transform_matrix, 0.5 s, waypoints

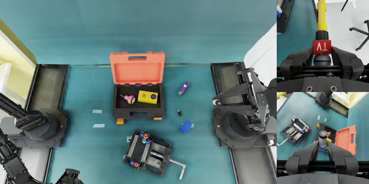R -19 -226 411, 8 83 -56, 88 21 43, 15. L -284 201 136, -24 -67 -71, -97 21 13, 40. Camera -202 -7 873, 42 1 -91, 0 -100 -2
right matrix: -0.472 0.878 0.080 -0.019 0.525 0.207 0.825 -0.226 0.708 0.432 -0.559 0.411; gripper: 0.015
left matrix: -0.059 -0.969 -0.239 -0.284 -0.716 0.209 -0.667 0.201 0.696 0.132 -0.706 0.136; gripper: 0.040

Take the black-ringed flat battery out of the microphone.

right matrix: -0.470 0.879 0.080 -0.019 0.525 0.206 0.826 -0.226 0.709 0.430 -0.559 0.411; gripper: 0.000
left matrix: -0.057 -0.997 -0.059 -0.235 -0.755 0.082 -0.651 0.191 0.653 0.007 -0.757 0.074; gripper: 0.000
